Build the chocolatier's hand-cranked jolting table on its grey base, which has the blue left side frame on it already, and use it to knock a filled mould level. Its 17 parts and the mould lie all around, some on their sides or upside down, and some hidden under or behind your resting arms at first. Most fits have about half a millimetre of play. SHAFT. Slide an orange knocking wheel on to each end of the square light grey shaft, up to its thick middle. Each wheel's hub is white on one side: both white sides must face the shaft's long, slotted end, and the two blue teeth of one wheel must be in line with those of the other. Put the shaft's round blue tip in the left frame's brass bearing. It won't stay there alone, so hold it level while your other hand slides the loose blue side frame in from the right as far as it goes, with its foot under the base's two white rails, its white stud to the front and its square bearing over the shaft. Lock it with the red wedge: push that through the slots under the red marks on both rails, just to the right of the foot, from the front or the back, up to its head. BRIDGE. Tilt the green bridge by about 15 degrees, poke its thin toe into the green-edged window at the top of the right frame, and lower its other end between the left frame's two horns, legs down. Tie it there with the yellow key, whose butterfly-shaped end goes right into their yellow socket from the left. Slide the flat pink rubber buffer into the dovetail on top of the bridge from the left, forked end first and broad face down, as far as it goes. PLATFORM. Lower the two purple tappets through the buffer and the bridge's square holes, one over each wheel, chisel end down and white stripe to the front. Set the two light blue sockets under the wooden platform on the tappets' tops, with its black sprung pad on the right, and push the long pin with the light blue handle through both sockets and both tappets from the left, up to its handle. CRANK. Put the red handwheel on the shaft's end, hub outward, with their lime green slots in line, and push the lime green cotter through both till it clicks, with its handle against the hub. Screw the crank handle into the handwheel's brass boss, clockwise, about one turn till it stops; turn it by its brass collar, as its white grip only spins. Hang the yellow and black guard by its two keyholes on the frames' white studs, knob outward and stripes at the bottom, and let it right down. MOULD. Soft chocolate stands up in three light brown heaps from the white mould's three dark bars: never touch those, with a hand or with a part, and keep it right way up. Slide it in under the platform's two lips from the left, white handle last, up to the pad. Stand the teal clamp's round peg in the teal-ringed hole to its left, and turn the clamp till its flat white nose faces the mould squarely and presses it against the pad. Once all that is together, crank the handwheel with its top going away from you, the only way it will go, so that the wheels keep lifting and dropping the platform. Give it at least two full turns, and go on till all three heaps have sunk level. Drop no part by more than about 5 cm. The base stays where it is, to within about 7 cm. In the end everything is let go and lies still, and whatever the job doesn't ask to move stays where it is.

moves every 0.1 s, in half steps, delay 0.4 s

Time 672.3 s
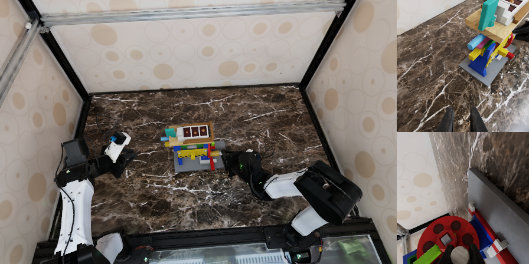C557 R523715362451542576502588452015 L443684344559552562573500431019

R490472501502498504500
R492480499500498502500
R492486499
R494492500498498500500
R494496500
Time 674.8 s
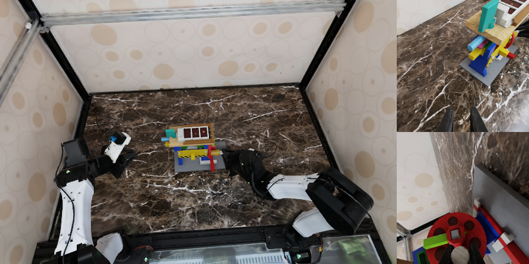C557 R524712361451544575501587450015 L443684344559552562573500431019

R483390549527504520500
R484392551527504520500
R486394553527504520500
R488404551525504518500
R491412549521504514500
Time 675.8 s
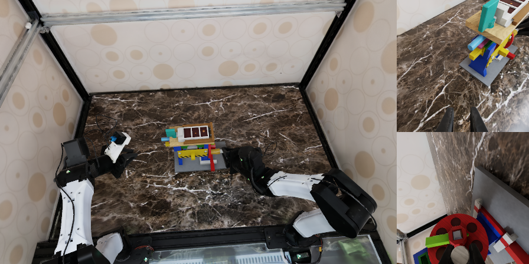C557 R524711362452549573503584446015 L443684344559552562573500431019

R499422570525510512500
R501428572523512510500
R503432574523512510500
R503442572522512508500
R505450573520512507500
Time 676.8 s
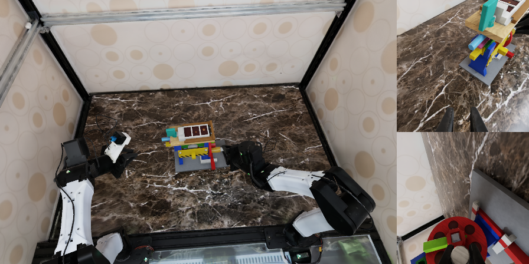C557 R524712365452553570507582443015 L443684344559552562573500431019

R493444566521508510500
R489442565523506510500
R487438565525504512500
R484434563525504514500
R484434561525504514500
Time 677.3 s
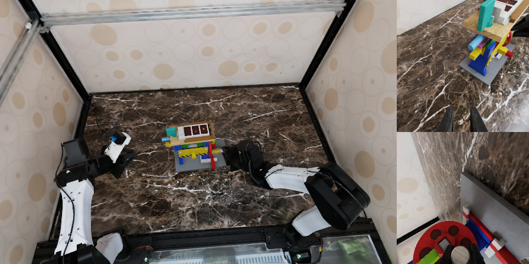C557 R524716365452556567509579440015 L443684344559552562573500431019

R484434561525504514500
R484434561525504514500
R484434561525504514500
R484434561525504514500
R484434561525504514500
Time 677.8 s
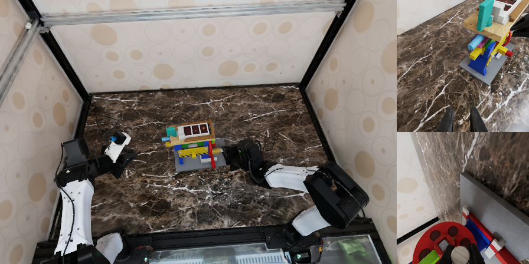C557 R524716366452557567509579439015 L443684344559552562573500431019

R484434561525504514500
R484434561525504514500
R484434561525504512500
R479460513531504518500
R476484466536504525500
R468460474540504531500
R464434493534500530500
R464438505520494523500
R463438507516492523500
R463432507516492523500
R463426509518494523500
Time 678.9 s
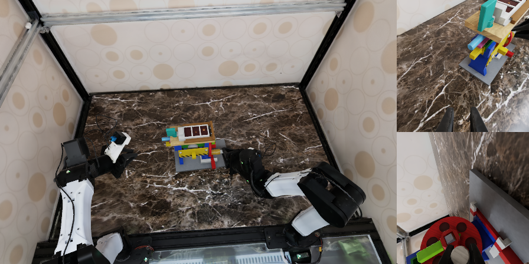C557 R524714363452542577500588453015 L443684344559552562573500431019

R463422509518494523500
R465420510516494523500
R467430508513492521500
R472436504511492519500
R476454498505492512500
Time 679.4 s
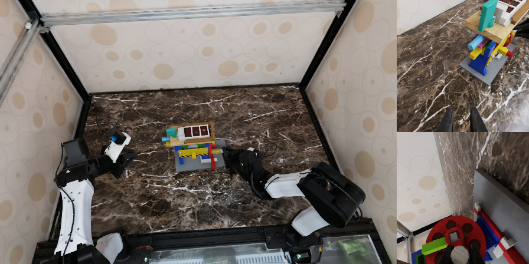C557 R524713363453540578500589454015 L443684344559552562573500431019

R482472493499492508500
R489492487494492502500
R493512483490492497500
R491510487490492497500
R491508489492494497500
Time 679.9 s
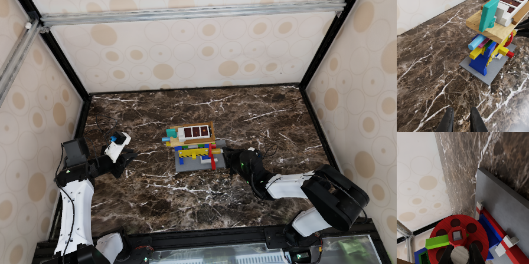C557 R525712363453542578500588453015 L443684344559552562573500431019

R491506491494494498500
R491506491496494498500
R491506491496494498500
R491504491496494498500
R491506491496494498500
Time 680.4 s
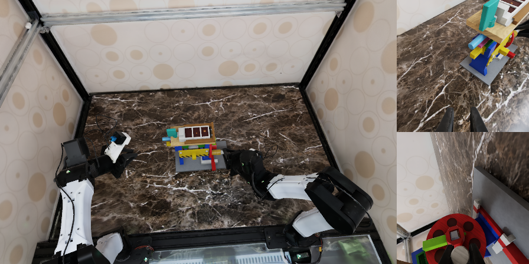C557 R525713361453544576501587450015 L443684344559552562573500431019

R491506491496494498500
R484482501502494504500
R479458509509496511500
R473430520517496517500
R468402532526498524500
R468398534524498524500
R469396536524500524500
R471394538525500522500
R473392542527500522500
R475390544527500522500
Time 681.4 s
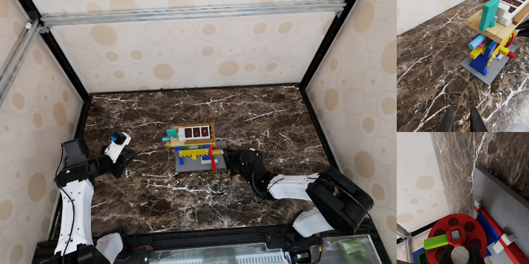C557 R525712362453544576501587450015 L443684344559552562573500431019

R475390544527500522500
R477392548527500522500
R478392551527502522500
R481404547523500518500
R483414543521500516500
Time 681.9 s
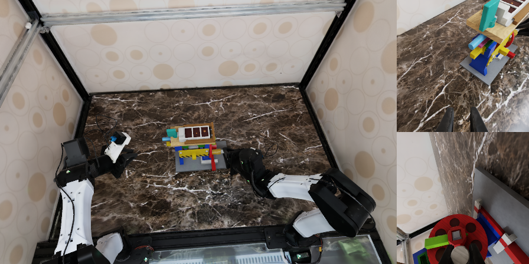C557 R525712362454546576502586449015 L443684344559552562573500431019

R483420543519500515500
R485424545519500513500
R486416555523502514500
R490408563527506516500
R491416566525506514500
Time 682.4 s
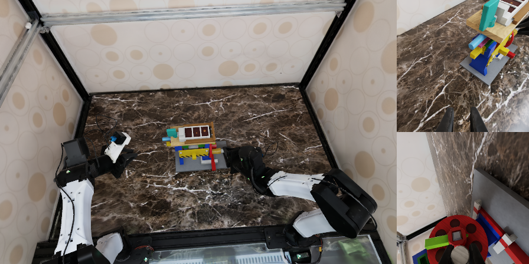C557 R525712363454549574504584446015 L443684344559552562573500431019

R491422568523506512500
R493426570523508512500
R495430570523508510500
R495440570521508510500
R497448568520508507500
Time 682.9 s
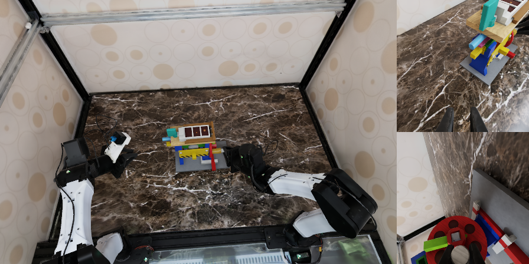C557 R525712363453552572505583444015 L443684344559552562573500431019

R497456568518508507500
R498458564518508507500
R498452564520508507500
R495444566521508510500
R491444566521506510500
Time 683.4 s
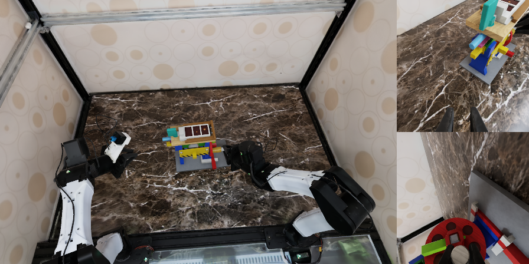C557 R525713365453554570507581442015 L443684344559552562573500431019

R487442565521504510500
R483440565523502512500
R480436561525502514500
R478434561525500516500
R478434559525502514500
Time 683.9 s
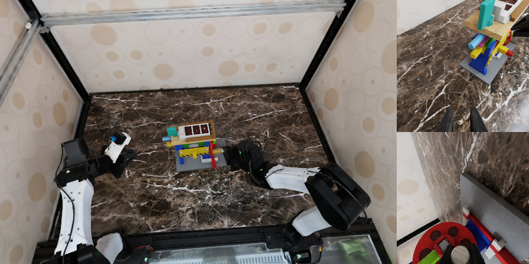C557 R525716366454557568508579440015 L443684344559552562573500431019

R478434559525502514500
R478434557525502514500
R478434557525502514500
R478434557525502514500
R478434557525502514500
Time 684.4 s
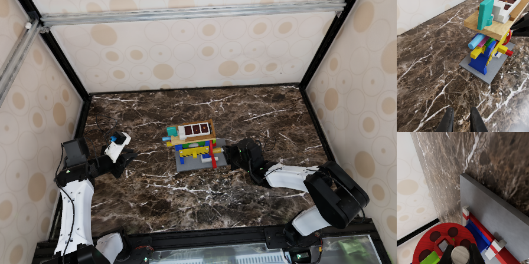C557 R525716366453557568509579440015 L443684344559552562573500431019

R478434557525502514500
R478434557525502514500
R473464510529500520500
R468492464534500524500
R462468471538500531500
R459444489532496530500
R458444499518490523500
R458444501514490523500
R458440501515490521500
R458434503514490523500
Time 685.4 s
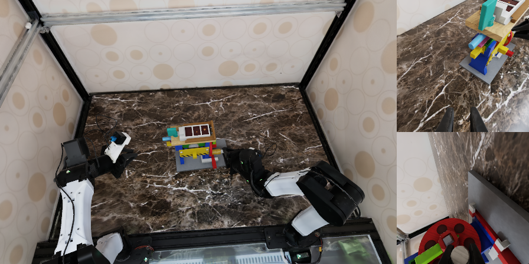C557 R525714364453542578500588453015 L443684344559552562573500431019

R458428503516490523500
R458424505516490525500
R460424505514488525500
R460422505514488525500
R462430501511490521500
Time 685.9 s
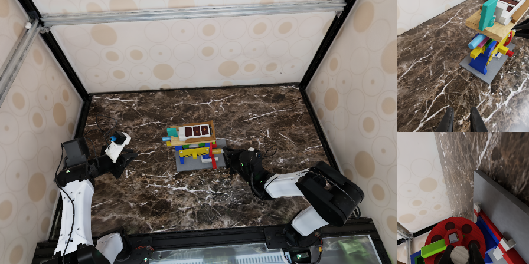C557 R525713364454540579499589455015 L443684344559552562573500431019

R466436500509490519500
R472454496503490514500
R477474490499490508500
R483492487494490504500
R487512481490490497500
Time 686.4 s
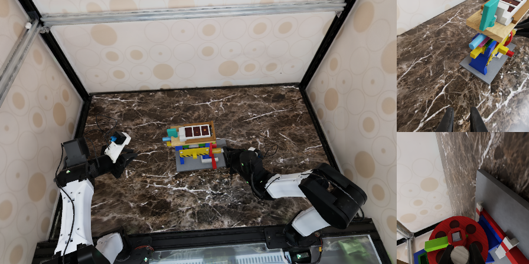C557 R525712364454541579499589454015 L443684344559552562573500431019

R487510483490490497500
R487508487492490497500
R487506487494490500500
R485504489494492500500
R487504491496492500500
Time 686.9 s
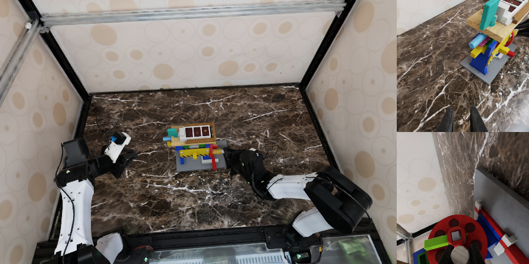C557 R525713362454543577500587451015 L443684344559552562573500431019

R487504491496492500500
R485504489496490500500
R485504489496490500500
R480482497502492504500
R476460506507492511500
R469430518517494517500
R462402529524496526500
R464398532524496524500
R466396534524496524500
R467394536524496524500
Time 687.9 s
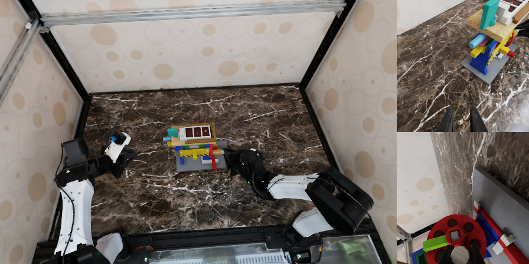C557 R526712362454544577500587451015 L443684344559552562573500431019

R469392538526498524500
R467390540526498524500
R469390542526498524500
R471390546527498522500
R473392548527498522500
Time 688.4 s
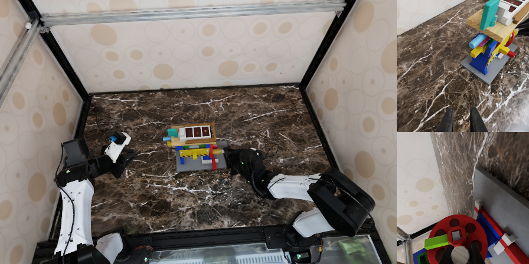C557 R526712362455546577501586450015 L443684344559552562573500431019

R475402546523498520500
R477410542521496517500
R479418541519496515500
R479424541517496513500
R482416551521500516500
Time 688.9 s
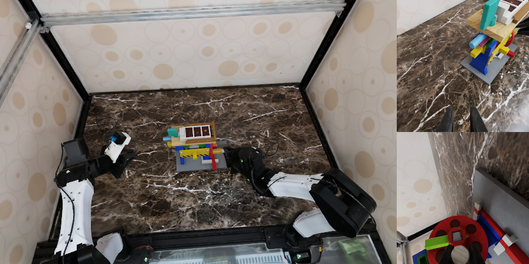C557 R526712363455548576503585448015 L443684344559552562573500431019

R484408561527504516500
R486414563525504516500
R487420565525504514500
R487426565523504512500
R489430567523506512500
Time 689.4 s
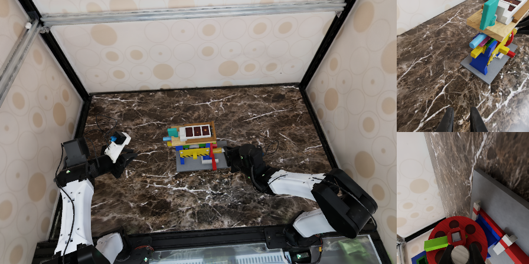C557 R526712363455551573504583445015 L443684344559552562573500431019

R491438568521506510500
R491446568519506509500
R493452566518506507500
R494456564518506507500
R494448564519506509500
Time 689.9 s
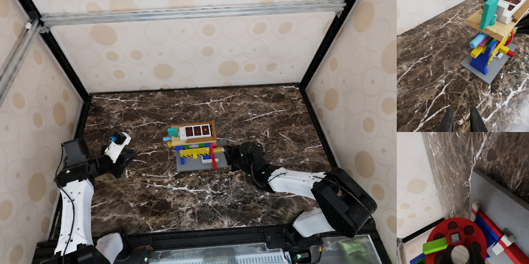C557 R526712365454553572506582443015 L443684344559552562573500431019

R489442565521506512500
R487442565521504512500
R483440565523502512500
R480438563523500514500
R476436558525500514500
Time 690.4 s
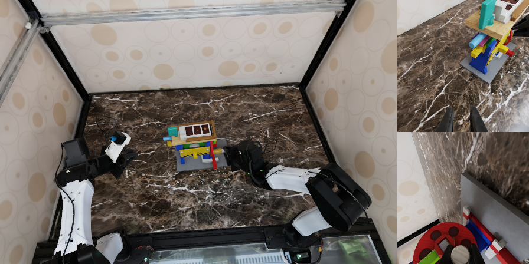C557 R526716365454557569508579440015 L443684344559552562573500431019

R474434558525500516500
R474434556525500516500
R474434556525500516500
R474434556525500516500
R474434556525500516500
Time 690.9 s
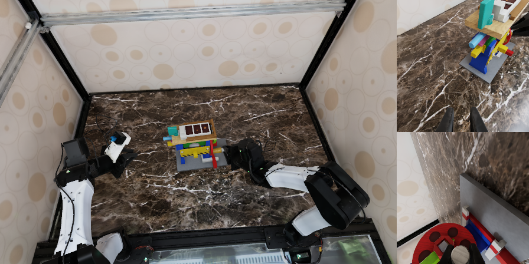C557 R526716366454557568509579439015 L443684344559552562573500431019

R474434556525500516500
R474434556525500516500
R474434554525500516500
R474434554525500516500
R469468508529498520500
R467500462532498524500
R460480469536498529500
R455456483528492528500
R456454493514488523500
R454450495512486523500
R456444497512486523500
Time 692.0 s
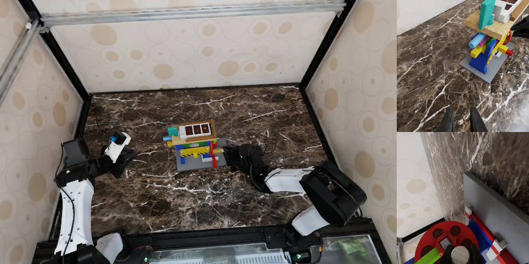C557 R525716365454544577502587451015 L443684344559552562573500431019

R456438497512488523500
R456432499514488523500
R456426501514488525500
R456426501514488525500
R454424503514488525500
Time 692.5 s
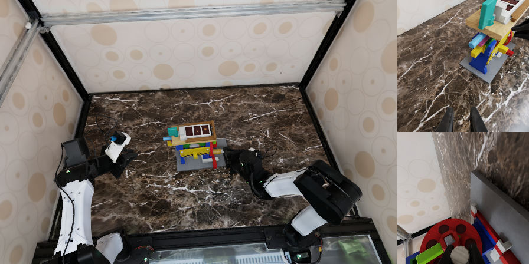C557 R525715364454541579500589454015 L443684344559552562573500431019

R456426503514488525500
R456424503514488525500
R460430501511488521500
R462436499509488519500
R468454494503488514500
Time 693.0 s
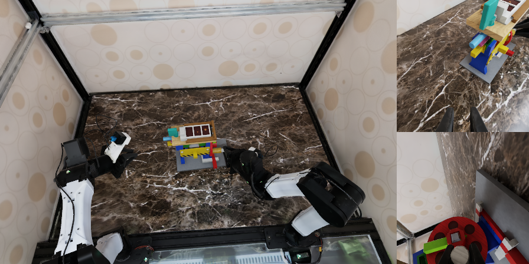C557 R525713364455540580499589455015 L443684344559552562573500431019

R475472488499488508500
R479492483494488504500
R485510479488490497500
R485510483490490499500
R483506485492490499500
